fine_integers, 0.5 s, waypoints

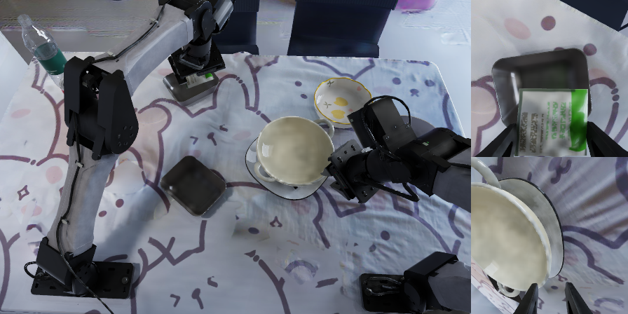R 207 -170 111, 25 32 -91, -68 -61 -41, 30. L 485 137 98, 29 16 -94, 46 -89 -1, 71. Camera -77 -1 737, 46 4 -89, 5 -100 -2
20734,-16962,11119,-25005,10917,-1485,2978,48547,13711,9757,-29314,-7107,-4957,7090

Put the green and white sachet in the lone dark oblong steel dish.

21028,-16998,10693,-24756,11057,-2054,2992,50116,16645,4307,-28427,-9197,-4932,6476
